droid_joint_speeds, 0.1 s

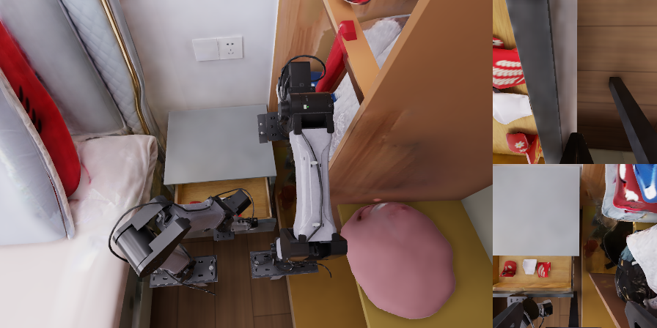R joints -2 81 110 -92 -1 -2, 280 -164 334, 45 1 -89, 1 -100 -1, 92. L joints -50 86 28 -30 -4 40, 133 29 -38, 7 3 -100, -100 0 -7, 0. Camera -111 -44 903, 47 -2 -88, -8 -100 -2

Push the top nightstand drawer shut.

[0.00, 0.00, 0.00, 0.00, 0.00, 0.00, 0.00, 0.14, 0.15, -0.07, 0.61, -0.35, 0.24, 1.00]
